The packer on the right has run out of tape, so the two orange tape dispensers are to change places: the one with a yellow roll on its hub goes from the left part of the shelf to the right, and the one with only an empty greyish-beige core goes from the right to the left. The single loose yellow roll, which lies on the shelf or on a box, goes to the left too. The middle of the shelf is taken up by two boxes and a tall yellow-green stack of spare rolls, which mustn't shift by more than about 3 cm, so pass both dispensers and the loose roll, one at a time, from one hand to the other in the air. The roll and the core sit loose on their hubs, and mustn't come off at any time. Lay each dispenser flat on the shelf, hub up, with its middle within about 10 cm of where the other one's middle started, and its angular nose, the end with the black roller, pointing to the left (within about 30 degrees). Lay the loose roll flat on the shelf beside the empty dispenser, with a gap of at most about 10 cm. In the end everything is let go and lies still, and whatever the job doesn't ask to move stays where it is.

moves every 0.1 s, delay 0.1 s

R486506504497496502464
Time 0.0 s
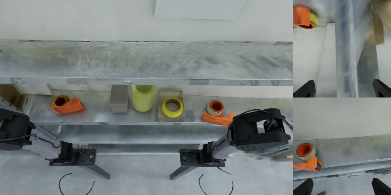C560 R643665318511557581599497488092 L347661322499555583400496501092

R472511508494492503464
R471511508494492504482
R462509512492489502500
R457507514492488501500
R449509516491486501500
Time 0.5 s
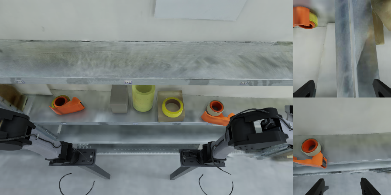C560 R636669320504562578600499496057 L347661322499555583400496501092

R460506511493490502500
R462508511492490500500
R460510513491490498500
R459511515491490497500
R461509514492491495500
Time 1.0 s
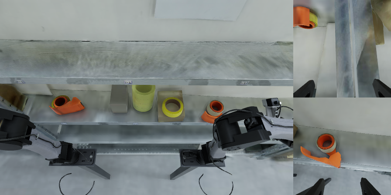C560 R621673327492570571599499512057 L347661322499555583400496501092

R464509512493493495500
R461511512493493496500
R474508508495496497500
R474507507497497496500
R472508508497496496500
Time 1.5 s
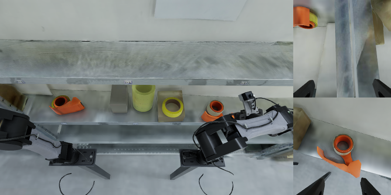C560 R605677333487576564596495526057 L347661322499555583400496501092

R461509510497494495500
R474505507498497496500
R475505506500498497500
R474506507500498497500
R467507507501496496500
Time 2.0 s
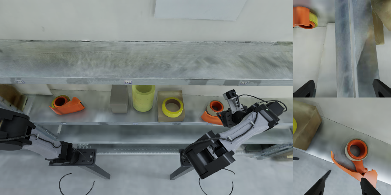C560 R592680336483578560593492536057 L347661322499555583400496501092

R465504506503497496500
R466504506504499498500
R475503506503500499500
R476502506504501500500
R474501507506501501500
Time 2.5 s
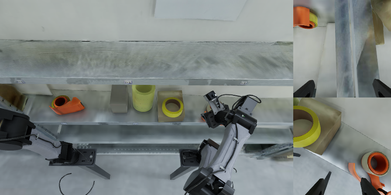C560 R575682337478577560587489547057 L347661322499555583400496501092

R468501506507500502500
R469498506508501503500
R472496508509504504500
R474497510508505505500
R474495511509505507500
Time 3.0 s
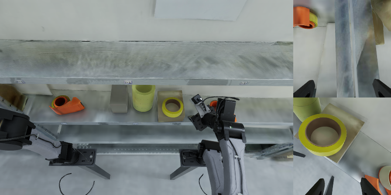C560 R558685335468574559581490557057 L347661322499555583400496501092

R473492513509506508500
R473490514509506509500
R474489515509506509500
R478488517509507509500
R484488517508507508500
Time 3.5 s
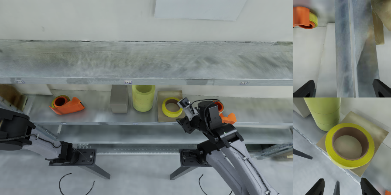C560 R544688334459571557577495563057 L347661322499555583400496501092

R486487517508507508500
R487487516508506508500
R487487514508504507500
R488488513507503507500
R489488512507503506500
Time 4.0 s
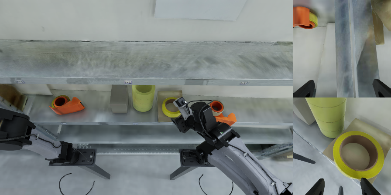C560 R539687335455568558578498562057 L347661322499555583400496501092

R489488512507503506500
R488488511507502506500
R490488511507503506500
R493488511507503505500
R495488511506503505500
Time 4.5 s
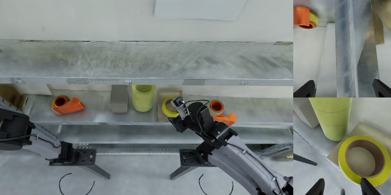C560 R535687335453566558577500563057 L347661322499555583400496501092

R497488511506503504500
R497489511506503504500
R497489510506503504500
R497489510506503504500
R498490509505503503500
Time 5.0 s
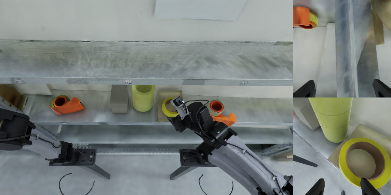C560 R535686336452565559578500563057 L347661322499555583400496501092

R499492507504502502500
R499495504503501501500
R500498502
hold
hold
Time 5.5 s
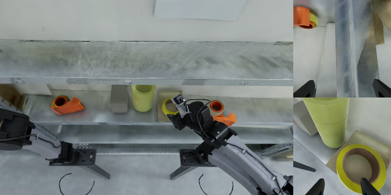C560 R534684338452561563579499561057 L347661322499555583400496501092

hold
hold
R496504504 L510510503499505504468
R493508509 L521520506498509507468
R491510511 L532525509498512509482
R490509511 L537520511498514513500
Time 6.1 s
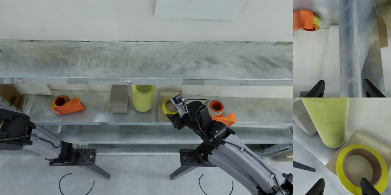C560 R534686339453562563579499561057 L350666322502555583400498504061

R489505511 L538516513498515516500
R491500510 L529511510498512514500
R489498511500498501500 L529510510499512513500
R487496512498498500500 L531510511500512513500
R484494514496497499500 L539513514501514513500
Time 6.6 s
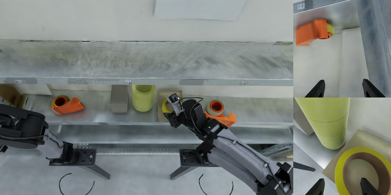C560 R531691343454564561579499561057 L364673326508557582402488518060

R484487512499497501500 L530509511500511512500
R486488511500498501500 L529505512502511512500
R489495508499498500500 L531504513503511512500
R491501509496498498500 L540505516504513512500
R491498507497498499500 L529502513504510510500
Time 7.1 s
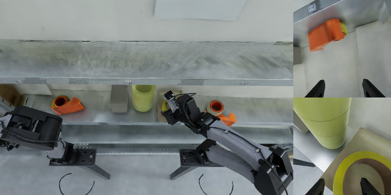C560 R529693346457569558579499561057 L376677330513557581407479529060

R493498505498499499500 L527499513504510511500
R494496504499499500500 L526499514505510510500
R495497504 L530499514505510510500
R496498504499500499500 L526498513505508508500
R497497503 L516496510505505505500
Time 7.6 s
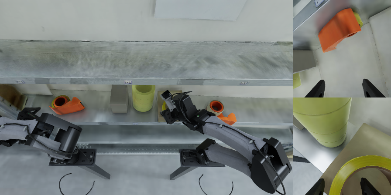C560 R528697347459574554579499561057 L391679334519558579416467544060

R497497502 L507496507504502503500
R498496502 L502496505504500501500
R498496501 L501496505504500501500
R498496501 L502496504504501501500
R498496501 L502495504504501501500
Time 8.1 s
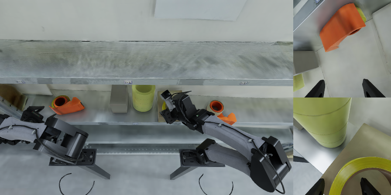C560 R528697347460574554579499561057 L394679335519558579418465545060

R498496501 L502495504504501501500
R499496500 L502496504503501501500
L501497503503501501500
R501502498498500499460 L500498502
R501503498498500499460
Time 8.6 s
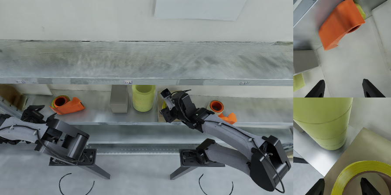C560 R527696348459574554579499561048 L394678336519556581419463545060

R501502498499500500463
R501502499499499500477
R501502499499499500478
R500501499500499500478
R501499496
R503496494501499501490
R504492495502500502490
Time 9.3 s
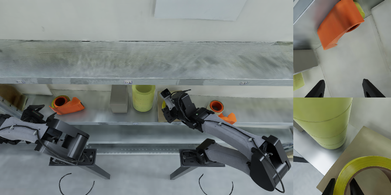C560 R527696348460574554579499561024 L394678337519555581419462545060

R503490496503500503490
R500489499504500504490
R499488501505499504490
R499488501505500504490
R498486501506500505490
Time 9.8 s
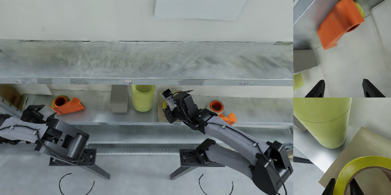C560 R528693347459573555579499561024 L394678337519555581419462545060

R498489502505500504490
R498492502504500503490
R499495501503500503490
R499495501503500503490
R499495501503500502490
R499495501503499502490
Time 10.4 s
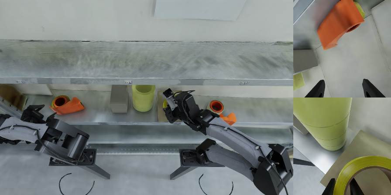C560 R528691347457571557579499561024 L394678337519555581419462545060

R499496501502500502490
R499497501
R498498502
R498498502
R498498502
R498498502
R498497502
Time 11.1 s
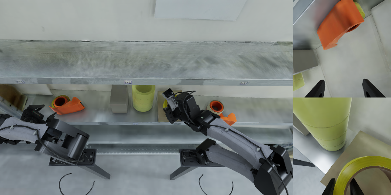C560 R528691347457570557579499561024 L394678337519555581419462545060

R498498502
R499498501
hold
hold
hold
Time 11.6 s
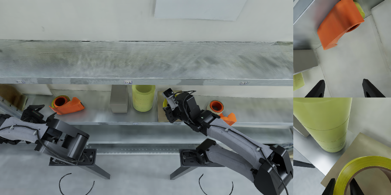C560 R528690347456569558580499561024 L394678337519555581419462545060

R496494493499499505490 L513498504502504502500
R492488486498499509490 L526495509504507504500
R488482480498498513490 L538493514507511506500
R486481475497497515490 L541490516510512507500
R490487476495498513490 L533490515510509505500
R490485475495499515490 L529492517510508506500
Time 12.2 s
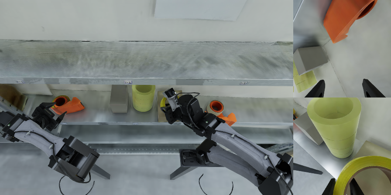C560 R523682343445559559578509562024 L407678339527553580430454554060

R489481474495500517490 L527493519510508508500
R486475472495499520490 L527492521512508509500
R486472474495499522490 L522490523513506509500
R491482484496501516490 L508487520512500507500
R491479487496502517490 L508484522514500508500
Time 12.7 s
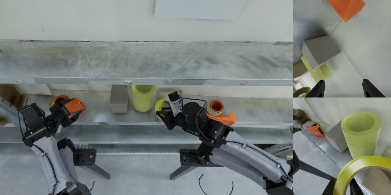C560 R516671332428544554569530566024 L425678343542545578447443562060

R489472488497502520490 L513481523517502509500
R492475492498502517490 L511482519515502508500
R491469492498502519490 L513478519518502508500
R490467491498501521490 L515475520521502509500
R487461485497499524490 L529473516524507510500
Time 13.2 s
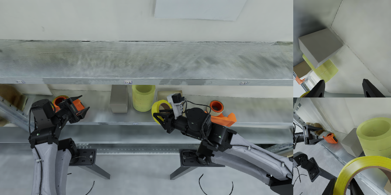C560 R512663326419530551559547566024 L434677347549540577458433561060

R487456485496499526490 L532469514526508508500
R487454488495500526490 L529463512528506507500
R486455491495500525490 L528460509530505506500
R491464496496502519490 L516463509525501504500
R491462497496501520490 L516463505525501503500
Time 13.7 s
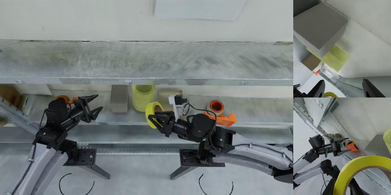C560 R505650318410509544539564566024 L451674346565531570479419555060

R491457496496501521490 L518461502526502503500
R493459496497500519490 L519464499524503503500
R493451494496499522490 L522458493526504501500
R494442494496499526490 L524453489527505500500
R493443493495498526490 L525447483528506498500
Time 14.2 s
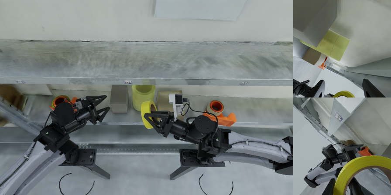C560 R502642315409496541525573564024 L460669342571524566489410543060

R494446494496498524490 L520443484527504495500
R497452496496498522490 L514438486526501493500
R498459496496498519490 L515437484525502492500
R498465496497498517490 L517438480524504492500
R499471497498499514490 L514445484521502493500
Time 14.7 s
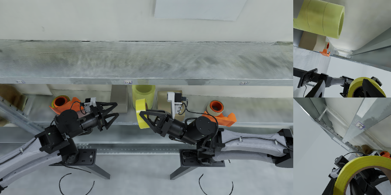C560 R497630312410477537504580560024 L474661329584514552501403523060

R500476499499500510490 L512451484518502493500
R502481500499501507490 L509454485516502492500
R502485501499501505490 L507454485514502491500
R502485501500501505490 L505456488512501490500
R502486501500501504490 L503458494510499490500
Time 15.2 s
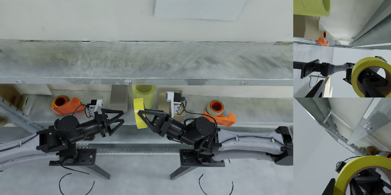C560 R496627311411472536498581559024 L481656318591509541506401509060

R502488501500501503490 L501461497509498490500
R501491501 L500462498508498490500
R500496500 L500461497507499489500
L500461497506499489500
L500462497506499489500
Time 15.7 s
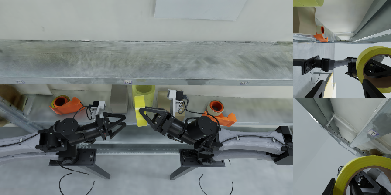C560 R496623312413468537496581559024 L483654313593508536507400503060

L500463497506499489500
L500463498505499489500
L499464500505498489500
L498464502504497489500
L498464504504496489500
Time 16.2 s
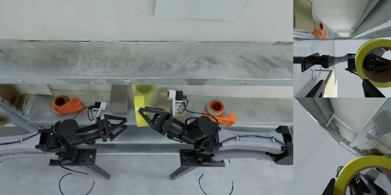C560 R496624312413469537496581559024 L485653310595507532507400500060

L497464505503496489500
L497465506503496489500
L497465505503496488500
L497470505503496490500
L498480504502497493500
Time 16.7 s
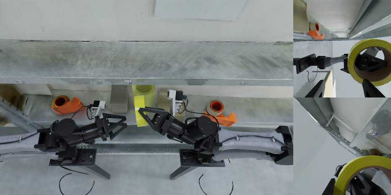C560 R496624312413469537496581559024 L484648311594502533502400499060

L498489502501498496500
L499496500
hold
hold
hold
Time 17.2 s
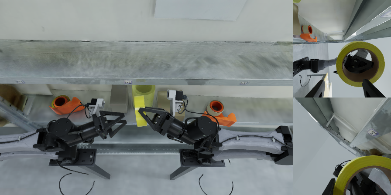C560 R496624312413469537496581559024 L484644312593496536497400497060

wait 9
L508506503499499501500
L516511506498498501500
L525507509498498499500
L527502511498498497500
L523493511498498494500
L517486511498498492500
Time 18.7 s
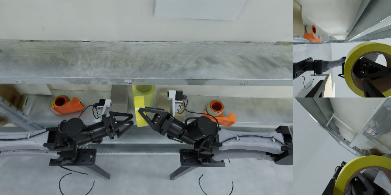C560 R496624312412469537496581559024 L492648313593501536502400498060

L514482508498499491500
L512481506499500492500
L511483505499501493500
L510486504499501494500
L510488503499502495500
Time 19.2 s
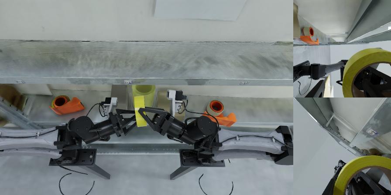C560 R496624312412469537496581559024 L497647315592499538500400498060

L510490503499501495500
L509490505500500496500
L506490504500500496500
L504490504500500496500
L501490503500500496500
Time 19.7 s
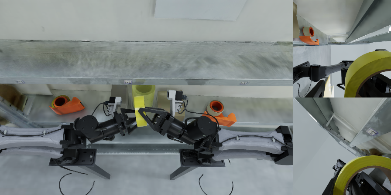C560 R496624312412469537496581559024 L500648316592500538501400498060

L501490503500500496500
L501491503500500496500
L501491503500500496500
L501493502499500497500
L501496501
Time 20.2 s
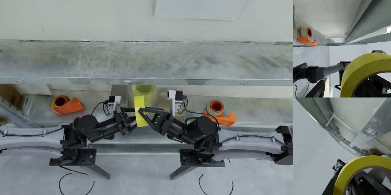C560 R496624312412469537496581559024 L500646317592498539499400498060

L501498499499501499460
L501501499499501500460
L501502499499501500460
L500501499499501500479
L500501499499501500480
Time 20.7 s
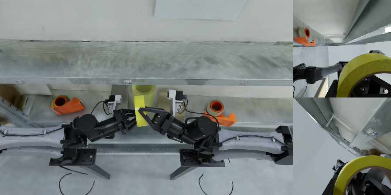C560 R496624312413469538496581558024 L501645317592496539497400497020

L500502499499501500481
L500502499499500500481
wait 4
R500501500501500499534
R500501500501500499534
R500501499500499500527 L500502501
L499501501
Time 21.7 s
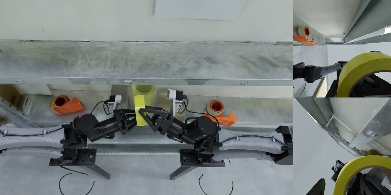C560 R496623312413469538497580560056 L501645317592496538496400500019

L499501501
hold
R508513495499500498500
R516525491500500495500
R517532490500501493500
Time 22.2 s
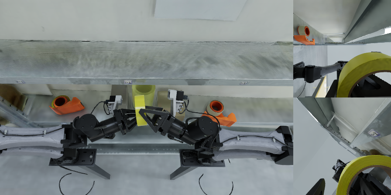C560 R498623310413467536495580560056 L501645317592497538496400500019

R520541494500504489500
R523544497500507486500
R521545499501508485500
R521543512499511483494 L493515502500499506490
R518541525498515481494 L487529504500498511490
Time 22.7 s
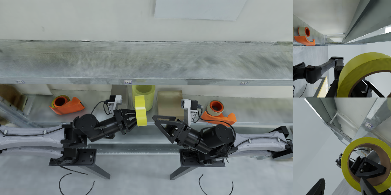C560 R509628304412467534494580560055 L501646317592497538498400498019

R510541525498513480500 L486529504499498511490
R511543525498512478500 L482532505499498514490
R514543523497510477500 L478533507498497517490
R518544525496510476500 L471530511498496518490
R519547524495509475500 L467528511497496519490
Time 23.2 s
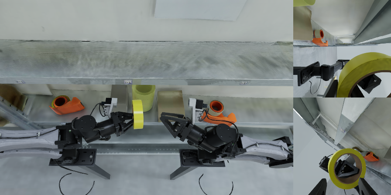C560 R516638313414485548519579558051 L495655318591511541512401499019

R512543517495506479500 L474522509497497517490
R512544513494504478500 L473524506496499518490
R514542513495504478500 L470522506495499519490
R515535513496504481500 L472515505496499515490
R515534512496504481500 L470514503496499515490
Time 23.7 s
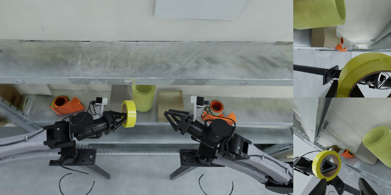C560 R524651323421508560545574550051 L482666323582532547535406503019

R514535510495502481500 L469518501495500516490
R514532510495503482500 L469518502495500516490
R516532510494503482500 L466518502494500516490
R516532509493502482500 L465519500494501516490
R517530509494503483500 L468516499494501515490
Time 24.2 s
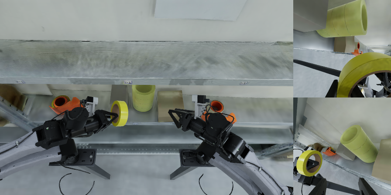C560 R531661329430526567563566541051 L469674327571550549553416510019

R519529508493503483500 L469519497494502516490
R520529506493502483500 L469520497493503516490
R521526507493503484500 L470518498493502515490
R523528505493503484500 L470519499492503515490
R524528504492502483500 L471521498491504516490
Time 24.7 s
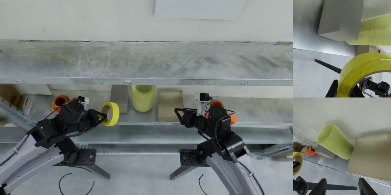C560 R540670334444543571578556528051 L455684330555567549569430518019

R524525503493502484500 L474519499491504515490
R526525502492502484500 L475520499492504515490
R528525500492502484500 L474519501492504515490
R526522500492502486500 L477515503493503513490
R527523498492502485500 L476515510495502515490
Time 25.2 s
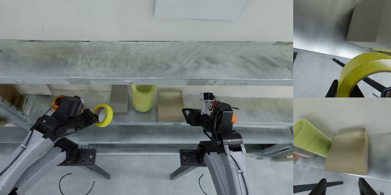C560 R552679337460557572589543515051 L442694333536582544583450526019

R529523498491502485500 L476513516497501516490
R529521497492503486500 L476510520499499516490
R532522497491503486500 L477509525499498516490
R534523495490503486500 L478508528500498516490
R536525495490504486500 L479507529499497516490
